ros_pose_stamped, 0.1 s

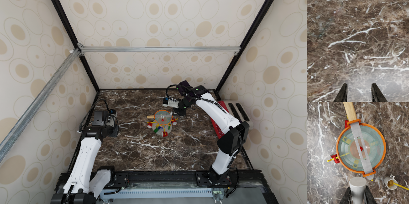R 331 -78 220, 11 38 -92, 97 -24 2, 19. L 244 290 177, 51 -9 -86, -17 -99 1, 33. Camera -120 66 885, 63 -2 -77, -2 -100 1
right_pose: {position: {x: 0.3310, y: -0.0784, z: 0.2204}, orientation: {x: -0.771, y: -0.604, z: -0.164, w: 0.116}}
right_gripper: {position: 0.0194}
left_pose: {position: {x: 0.2442, y: 0.2899, z: 0.1765}, orientation: {x: 0.960, y: -0.082, z: 0.267, w: 0.027}}
left_gripper: {position: 0.0331}

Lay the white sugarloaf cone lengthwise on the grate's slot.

right_pose: {position: {x: 0.3386, y: -0.0388, z: 0.2148}, orientation: {x: -0.699, y: -0.684, z: -0.143, w: 0.152}}
right_gripper: {position: 0.0152}
left_pose: {position: {x: 0.2444, y: 0.2952, z: 0.1744}, orientation: {x: 0.958, y: -0.070, z: 0.276, w: 0.019}}
left_gripper: {position: 0.0339}
